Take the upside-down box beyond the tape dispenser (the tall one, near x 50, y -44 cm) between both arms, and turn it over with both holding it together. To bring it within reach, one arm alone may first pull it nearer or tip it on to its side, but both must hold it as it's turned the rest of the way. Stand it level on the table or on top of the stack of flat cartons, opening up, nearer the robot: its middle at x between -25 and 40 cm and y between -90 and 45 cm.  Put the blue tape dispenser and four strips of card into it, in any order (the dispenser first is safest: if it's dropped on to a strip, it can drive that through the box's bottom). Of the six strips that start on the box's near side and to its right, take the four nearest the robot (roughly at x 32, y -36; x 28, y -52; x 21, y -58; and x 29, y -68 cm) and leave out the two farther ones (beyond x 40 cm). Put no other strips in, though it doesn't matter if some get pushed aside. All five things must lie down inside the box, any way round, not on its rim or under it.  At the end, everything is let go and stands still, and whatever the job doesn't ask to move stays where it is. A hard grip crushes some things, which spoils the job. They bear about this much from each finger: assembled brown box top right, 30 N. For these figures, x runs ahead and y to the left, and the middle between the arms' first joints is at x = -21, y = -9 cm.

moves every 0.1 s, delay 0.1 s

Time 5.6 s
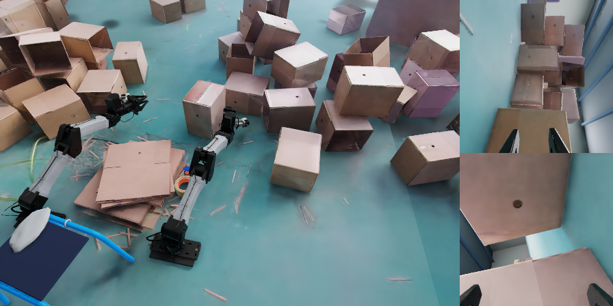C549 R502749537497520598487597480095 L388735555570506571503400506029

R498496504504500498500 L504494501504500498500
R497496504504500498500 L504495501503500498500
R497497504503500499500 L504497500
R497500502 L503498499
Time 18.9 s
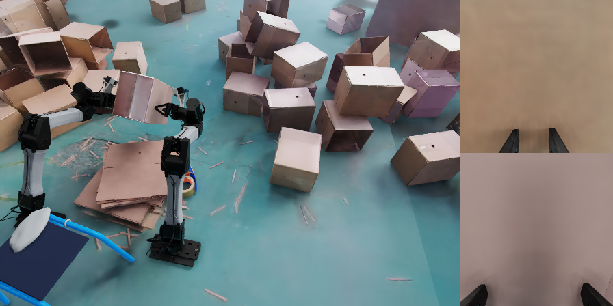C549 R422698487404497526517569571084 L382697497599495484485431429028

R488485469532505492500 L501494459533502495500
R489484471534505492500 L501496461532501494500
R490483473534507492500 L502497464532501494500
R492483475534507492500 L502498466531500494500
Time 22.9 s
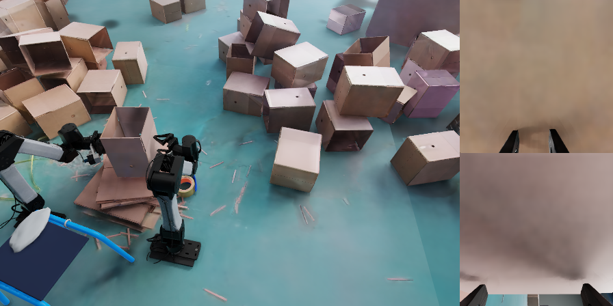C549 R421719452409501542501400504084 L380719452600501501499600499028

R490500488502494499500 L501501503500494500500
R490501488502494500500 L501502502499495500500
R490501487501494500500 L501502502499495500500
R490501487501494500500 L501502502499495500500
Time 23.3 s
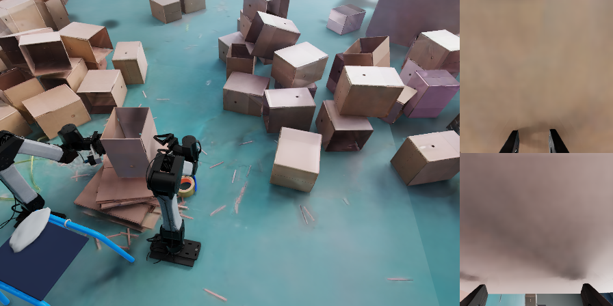C549 R421719452409500542501400502084 L380719452600501502499600500028

R490502487500494500500 L501502502499495500500
R490502487499494500500 L501502502498495500500
R490503487499494500500 L501503502498495501500
R490503487499494500500 L501503502498495501500
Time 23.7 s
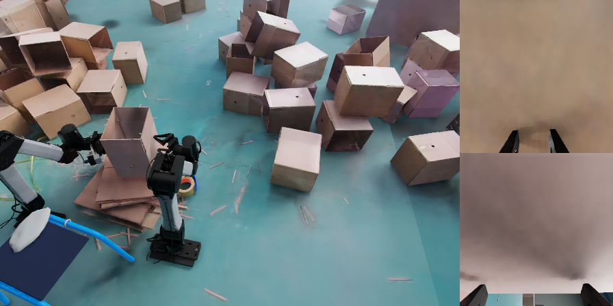C549 R421718452409500542500400500084 L380719452600500502500600501028

R490513487499494500500 L501512502498495501500
R490522487499494500500 L501522502498495500500
R490528487498494500500 L501527503498495500500
R490528486498494500500 L501527504499495500500
R490520486499494500500 L501520505500495499500
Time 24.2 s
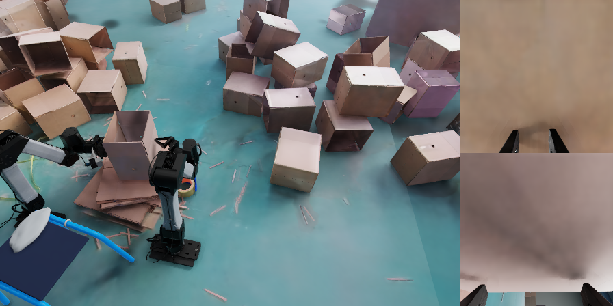C549 R421726452409500542501400502084 L380726451600502502498600499028

R490516486500494499500 L501515505501495499500
R490512487500494499500 L501512505501495499500
R490512486500494500500 L501511504500495499500
R499511492499499500500 L496511508499493500500
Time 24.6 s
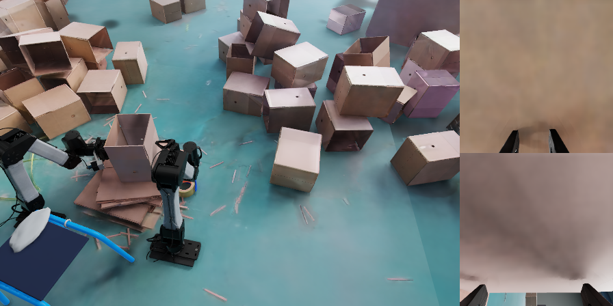C549 R421728452409500542500400500084 L380728451600501502499600501028

R507510496497502500500 L491510511498492501500
R513510498495504500500 L488510513497491501500
R517510501495506501500 L486511515496490501500
R518509502495507501500 L486511515496490501500
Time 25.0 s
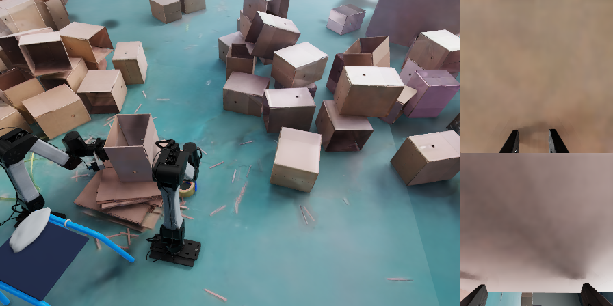C549 R421728452409499542500400497084 L380728451600499502500600502028

R521506503496508501500 L482512515495490502500
R523502504496508501500 L480513514494491503500
R525500505497508500500 L478514514493491503500
R526499505497508500500 L476512514493491503500
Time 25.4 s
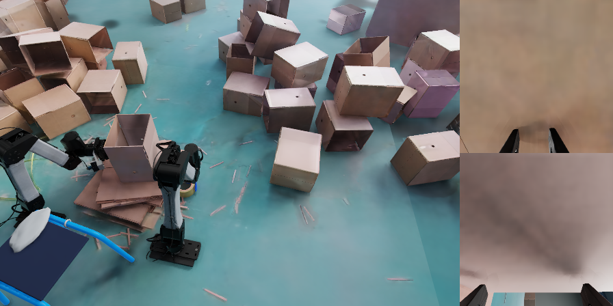C549 R422730451408500540500400499084 L379727452600498503501600504028

R525498505498508500500 L476511512494492503500
R525495506499508500500 L477509510494492502500
R523494506499508500500 L479510509494493502500
R520494507499508500500 L482511509493493503500
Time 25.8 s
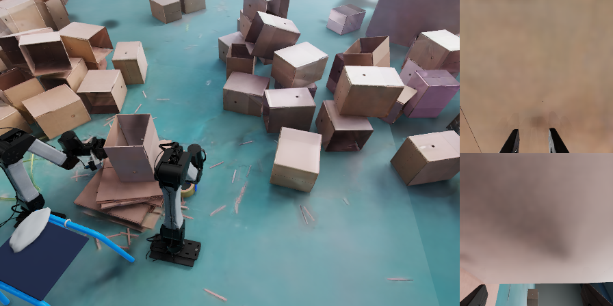C549 R425731450408500540500400501084 L376727453600498504501600504028

R518493507500508500500 L484510509494493503500
R517493508500508500500 L486510510494492502500
R517493508501509500500 L486512510493492503500
R517492509501509500500 L486514511493492503500
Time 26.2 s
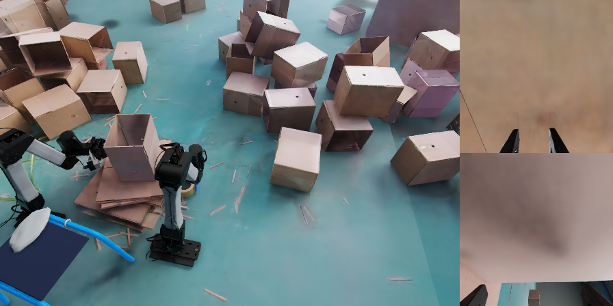C549 R426731450408501540500400502084 L375726452600498504502600505028

R514493508501508500500 L486514511493492503500
R508493506501506500500 L489512510494493502500
R504494503500503500500 L493507507495495502500
R502496502 L497503504497497501500
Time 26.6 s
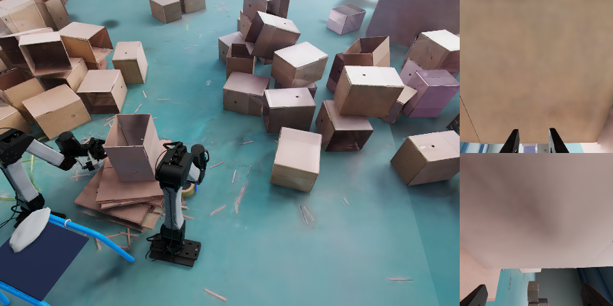C549 R429730451411500545500400501084 L372729454600500508500600501028

L498502503498498500500
L499501502
hold
hold
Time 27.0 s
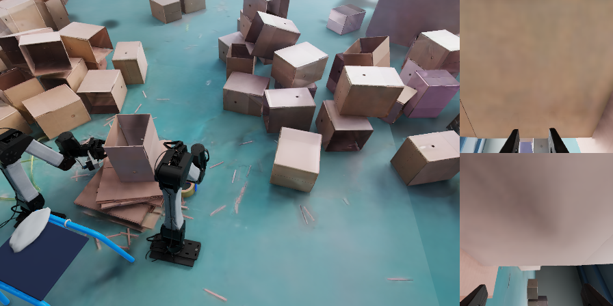C549 R430729452411501546500400501084 L372730455599501510499600498028

hold
hold
hold
hold
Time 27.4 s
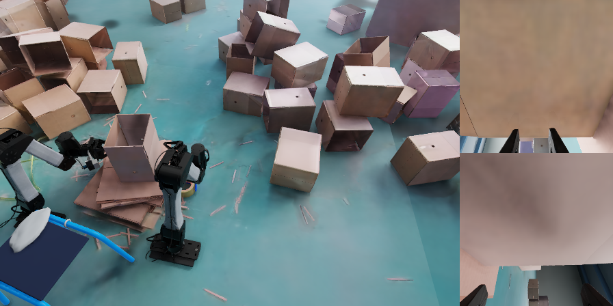C549 R430729452411501546500400502084 L372729455599501510499600499028

L500502500
L500503500
L501502500
hold
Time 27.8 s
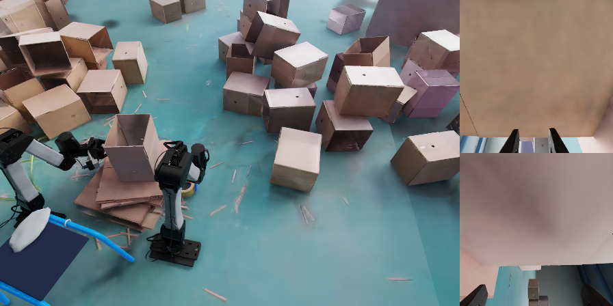C549 R430729452411501546500400502084 L372729455599501510499600499028

hold
hold
R505502500494505502460 L496499505500498500500
R510504500487509504460 L492499510500496500500
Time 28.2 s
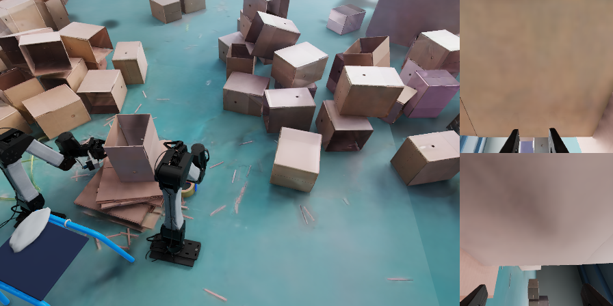C549 R430729452411501546500400502075 L372730455599501510499600499028

R513506499481513505460 L488498514501495500500
R514508498477515506460 L486497516501494500500
R513512498474516507465 L486496516501494500500
R514516497472516507487 L486496516501494500500
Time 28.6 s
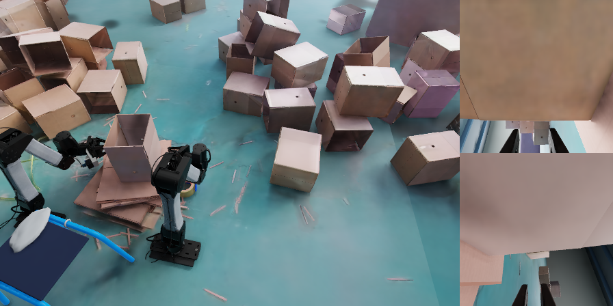C549 R434728452417504556505401515007 L368730459599501516499600499028

R513519496471517507500 L486495516502494500500
R513520495471517507500 L486494517502494500500
R511521494471517507500 L491494512502496500500
R512522493470517507500 L496494508
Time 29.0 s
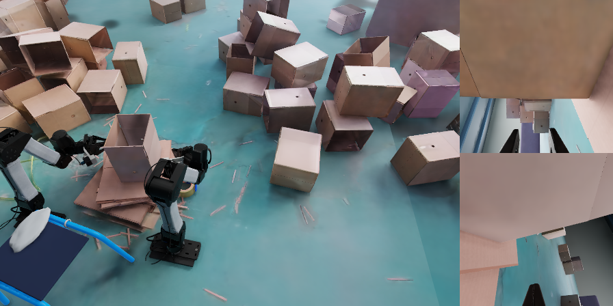C549 R438729452427514567514407535000 L363730464598501522500600499028

R511522492470518506500 L500495504
R511521491471518506500 L501495503
R510520491471518505500 L501495503
R509519490472518505500 L501495503
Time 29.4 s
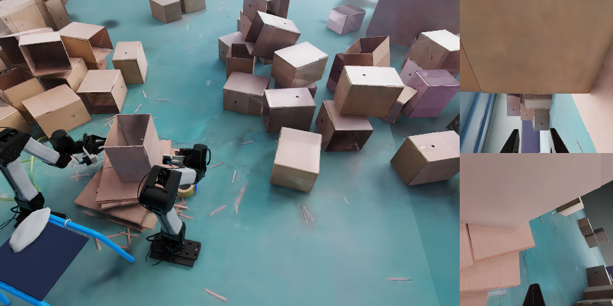C549 R442733450438528573526419553000 L362729464597501523500600499028

R508517490472518504500 L501496502
R507514490474517504500 L500497501
R505513489474517503500 L500497500
R504514488474517503500 L500497500
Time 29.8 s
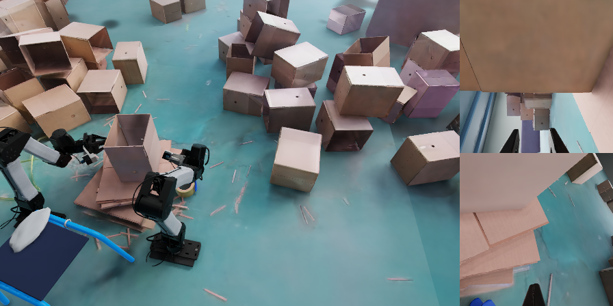C549 R446736448451544575540435565000 L363729465597501523499600499028

R503514486474517503500 L500497500
R503513486474518502500 L500496500
R503512484474518502500 L500497500
R503511483475518501500 L500497500
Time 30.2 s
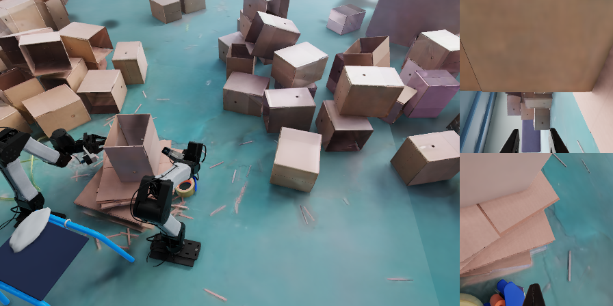C549 R447739445462561570552452570000 L363729465597501523499600500028

R504511482475518501500
R504511481475519500500
R503511480475519500500
R502512479475519500500
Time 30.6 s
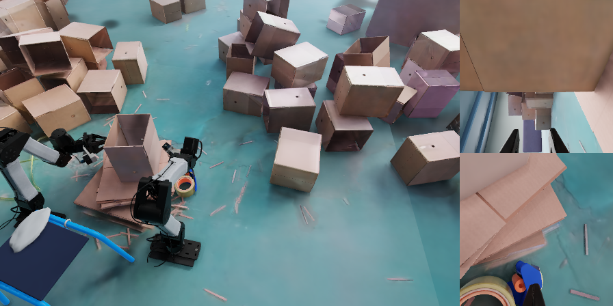C549 R449740441473575560565468569000 L363728465597500523499600500028

R502514478474519500500
R503516478474519499500
R502516477474519499500
R502515476474519498500
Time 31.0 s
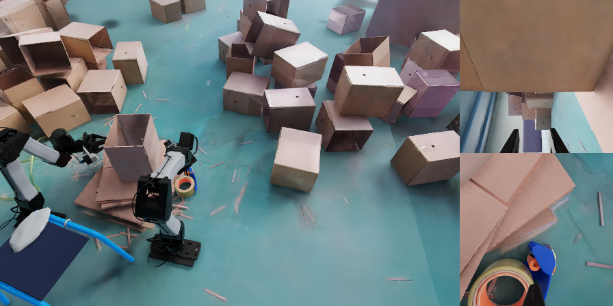C549 R450741437484587546577482561000 L363728465597500523499600500028

R501514476474519498500
R501513476475519497500
R500513475476518497500
R499512476478516497500
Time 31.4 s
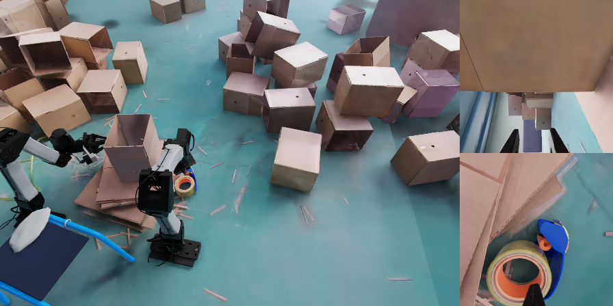C549 R451743432492596528587493549000 L363728465597500523499600500028

R499510479481514497500
R499508484486509498500
R498507485487508498500
R497507486487508498500
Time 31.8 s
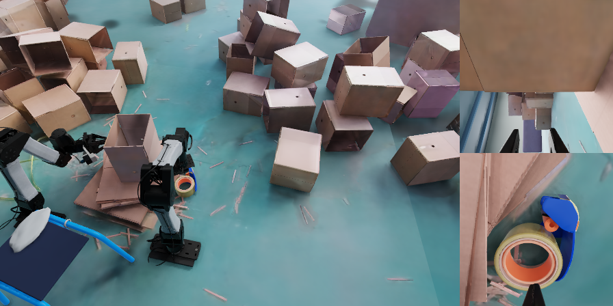C549 R451745427497599513593498536000 L363728465597500523500600500028

R497507486486509498500
R497507487487508498500
R497506489490505498500
R497505491492502499500
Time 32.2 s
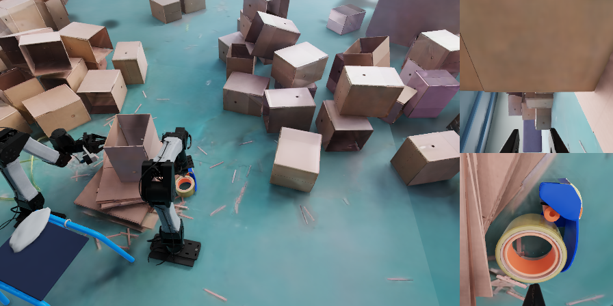C549 R451746426499600505596499529000 L363728465597500523500600500028

R496504493494500499500
R496504495496500500500
R496504496496499500500
R496504496496499500500
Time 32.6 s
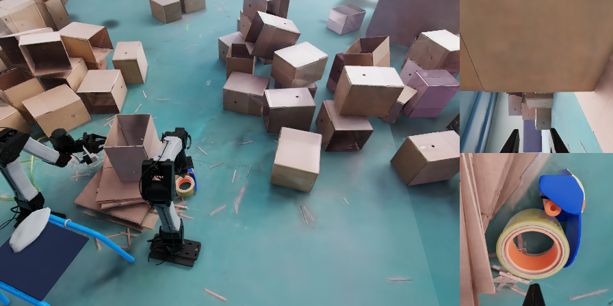C549 R451746425500600502596500527000 L363728465597500523500600500028

R497504496497499500500
R498503497
hold
hold
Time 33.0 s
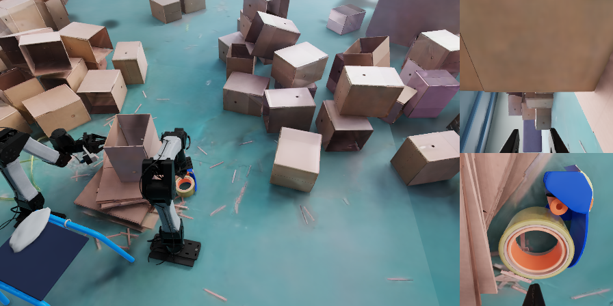C549 R450747424500600500596500527000 L363728465597500523500600500028

hold
R500516499499502500500
R500531499499505500500
R501544499500507500500
R501549502501505500500
R501547507504503500500
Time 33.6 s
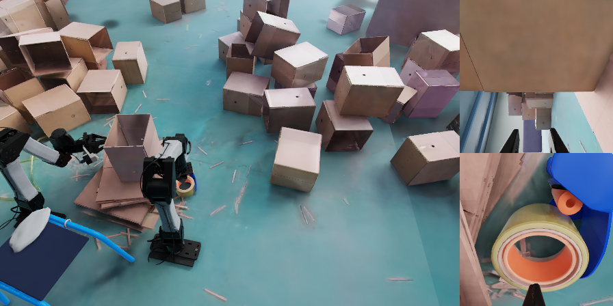C549 R450756421500600496597501524000 L363728465597500523500600500028

R501537511505502500500
R501529512505501500500
R501516511505501500500
R501510507504501500500
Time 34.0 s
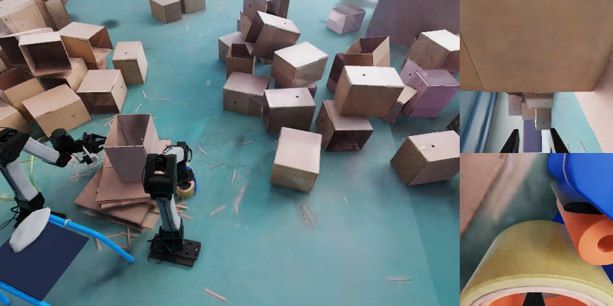C549 R450767422500600496598501522000 L363728465597500523500600500028

R500505504503501500540
R501503503502500500540
R500503500501500500538
R500503499500500500534
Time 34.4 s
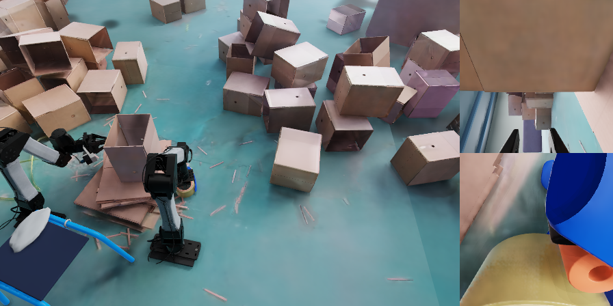C549 R450768423501600499598500522018 L363728465597500523500600500028

R500503499500500500533
R500503499500500500533
R502487500503502500533
R505472500505503501533
R515452502509505500533
R525434505512507499533
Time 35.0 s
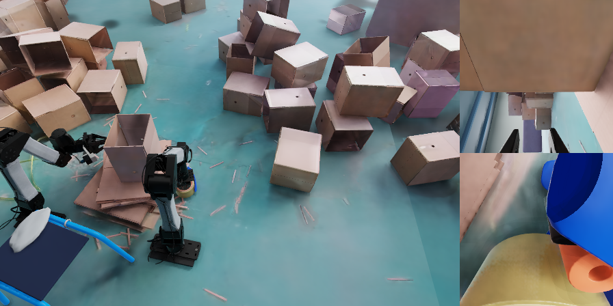C549 R451766422501600499598500521018 L363728465597500523500600500028

R526422508515508499533
R522420506515507500533
R510423499514506501533
R503424494513505502533
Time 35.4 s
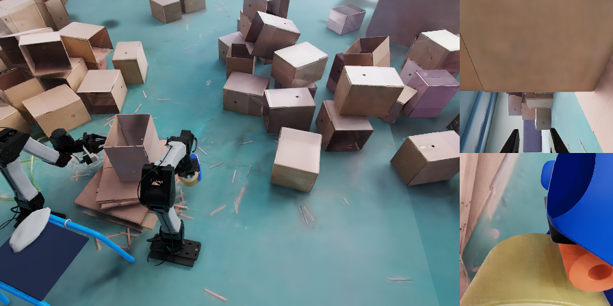C549 R458744425502599513599496511018 L363728465597500523500600500028

R494423493513505504533
R490422493514506505533
R483423492515506507532
R478425490515506508531
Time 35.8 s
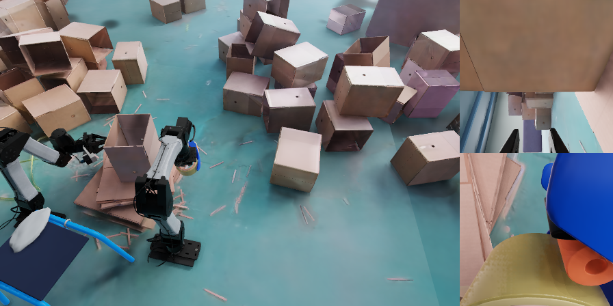C549 R457722425502597525600497506020 L363728465597500523500600500028

R470427489515505509531
R466428490516504510525
R462431490516503511525
R459434491516503513525
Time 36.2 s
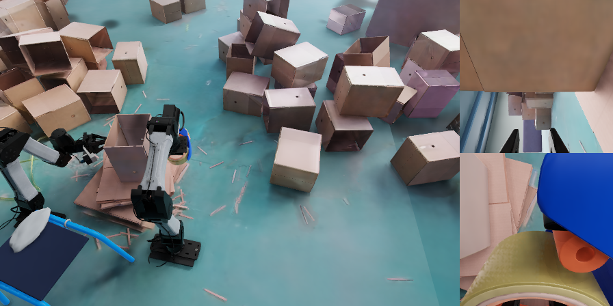C549 R449701423496592538600503503027 L363728465597500523500600500028

R453439493515502514525
R449444497513501515525
R450457502510501514525
R456468507507502513525
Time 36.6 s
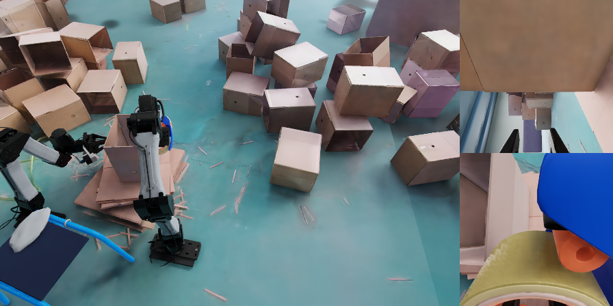C549 R432682420484585550599514507027 L363728465597500523500600500028

R460474509506502511525
R475479509506503508525
R474478513507503508525
R471479515507502508525
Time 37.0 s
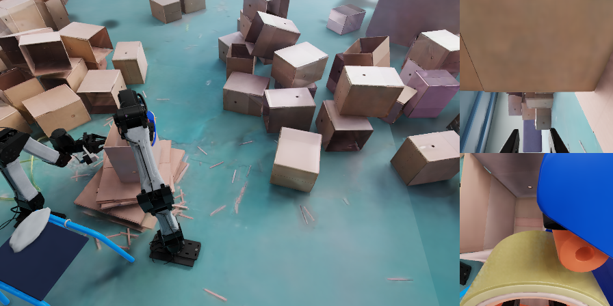C549 R419678421476584549597523509027 L363728465597500523500600500028

R461476519508500509525
R471480516508501508525
R476486524507502506525
R479489531506502505525
